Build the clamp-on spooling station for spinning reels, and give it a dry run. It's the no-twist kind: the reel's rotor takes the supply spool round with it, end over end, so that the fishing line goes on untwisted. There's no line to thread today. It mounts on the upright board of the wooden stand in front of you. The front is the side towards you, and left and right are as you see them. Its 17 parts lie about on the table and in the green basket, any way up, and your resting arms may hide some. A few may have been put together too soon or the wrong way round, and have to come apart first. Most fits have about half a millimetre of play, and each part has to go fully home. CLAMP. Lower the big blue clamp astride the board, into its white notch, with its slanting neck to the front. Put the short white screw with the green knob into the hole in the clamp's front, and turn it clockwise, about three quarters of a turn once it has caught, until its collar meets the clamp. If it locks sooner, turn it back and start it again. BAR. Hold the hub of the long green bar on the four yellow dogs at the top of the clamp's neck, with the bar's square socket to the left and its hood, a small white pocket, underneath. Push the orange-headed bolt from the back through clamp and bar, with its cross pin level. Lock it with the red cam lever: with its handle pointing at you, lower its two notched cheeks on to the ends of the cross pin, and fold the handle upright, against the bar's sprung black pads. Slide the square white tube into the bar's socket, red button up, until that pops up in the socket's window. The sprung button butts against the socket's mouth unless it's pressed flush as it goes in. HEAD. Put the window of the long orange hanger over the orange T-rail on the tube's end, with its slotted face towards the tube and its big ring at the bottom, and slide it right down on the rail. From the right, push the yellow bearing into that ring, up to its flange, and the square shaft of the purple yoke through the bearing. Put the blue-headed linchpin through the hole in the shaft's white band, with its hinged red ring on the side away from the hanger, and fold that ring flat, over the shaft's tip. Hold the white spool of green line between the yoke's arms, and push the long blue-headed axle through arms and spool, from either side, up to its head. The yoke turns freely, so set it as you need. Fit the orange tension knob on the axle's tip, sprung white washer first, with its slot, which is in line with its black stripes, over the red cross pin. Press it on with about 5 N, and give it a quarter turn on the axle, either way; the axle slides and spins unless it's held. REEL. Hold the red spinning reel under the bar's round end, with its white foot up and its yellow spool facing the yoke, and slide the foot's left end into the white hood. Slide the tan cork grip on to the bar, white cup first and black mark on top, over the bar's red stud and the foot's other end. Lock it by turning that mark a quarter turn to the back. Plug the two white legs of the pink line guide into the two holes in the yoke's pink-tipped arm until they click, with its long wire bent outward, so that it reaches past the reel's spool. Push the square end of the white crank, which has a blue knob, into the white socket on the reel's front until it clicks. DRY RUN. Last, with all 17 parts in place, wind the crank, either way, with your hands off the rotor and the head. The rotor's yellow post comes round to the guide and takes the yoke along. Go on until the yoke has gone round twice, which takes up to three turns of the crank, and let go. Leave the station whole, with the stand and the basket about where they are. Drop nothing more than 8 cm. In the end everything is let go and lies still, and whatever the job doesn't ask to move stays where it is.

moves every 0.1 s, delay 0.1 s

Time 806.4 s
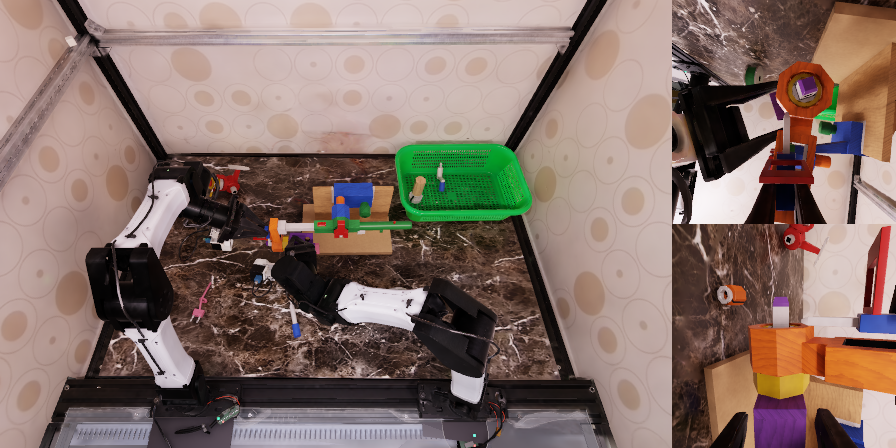C558 R471695358473543586503411545041 L454681359586551495498513599011

R502502500500501500492
R502502500500501500492
R502502500500501499492
R502502500500500499492
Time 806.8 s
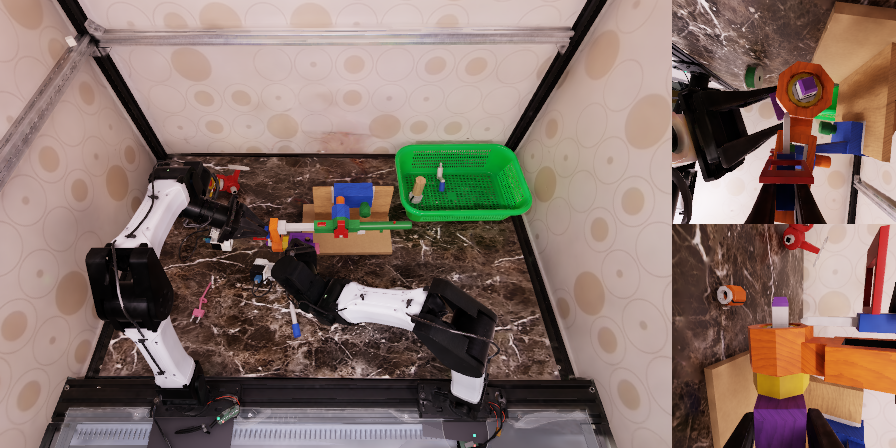C558 R471695358473543586503411545030 L454681359586551495498513599011

R502502500500500499492
R502501500500500499495
R501501499500500499495
R501501499500500499506
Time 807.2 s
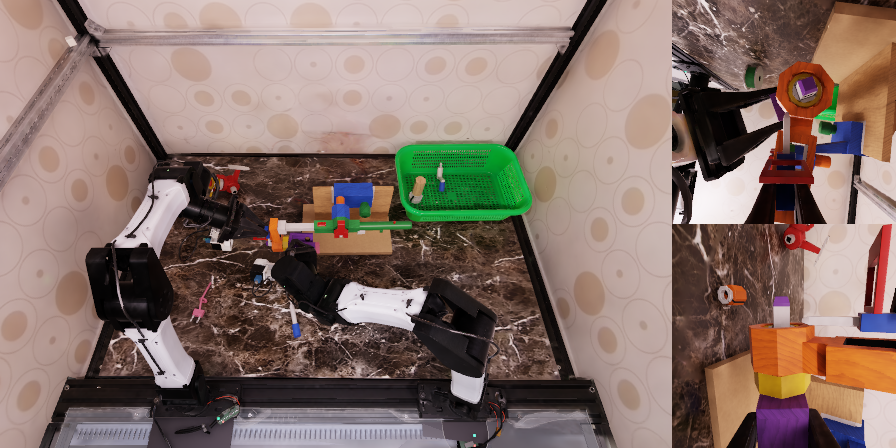C558 R471695358473543586503411545028 L454681359586551495498513599011

R502501500
R502501500
hold
hold
R502501500
R502501500
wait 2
R493492499503498503500
R485484499505497507500
R489490497507498505500
R494495497509499503500
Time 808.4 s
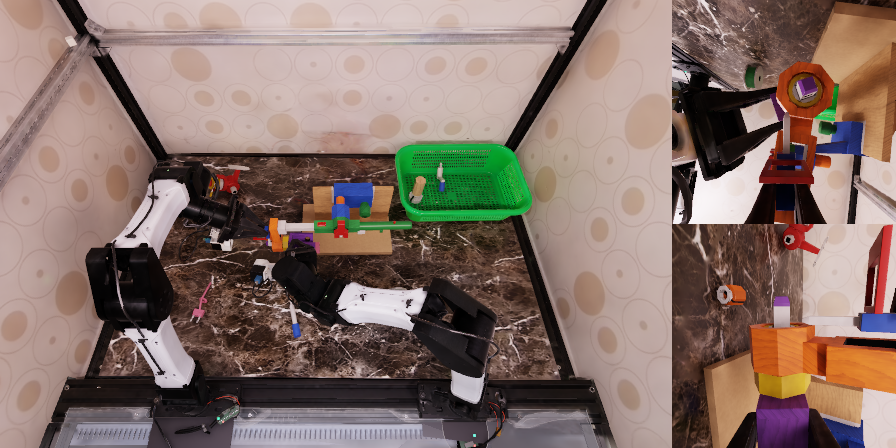C558 R471695358473542587503410544028 L454681359586551495498513599011

R495496496511499503500
R494495498511499503500
R493495500511499503500
R494495500511500503500
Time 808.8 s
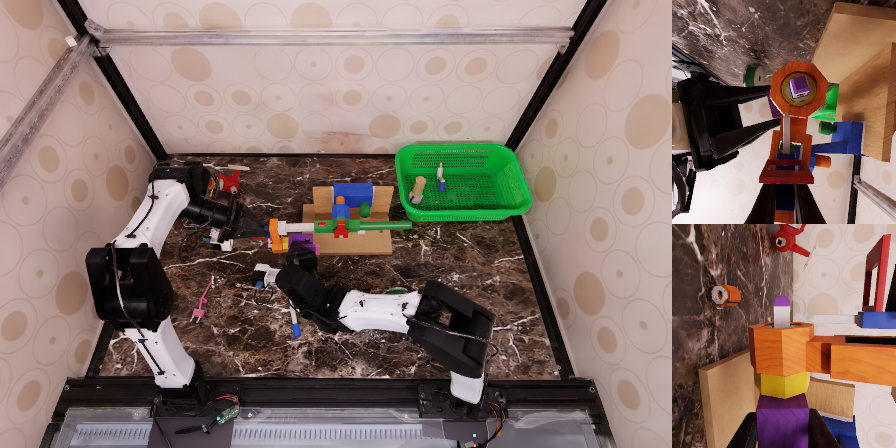C558 R471695357472534590503407536028 L454681359586551495498513599011

R494495500511499503500
R494495499510499503500
R494495499510499503500
R495495498510499503500
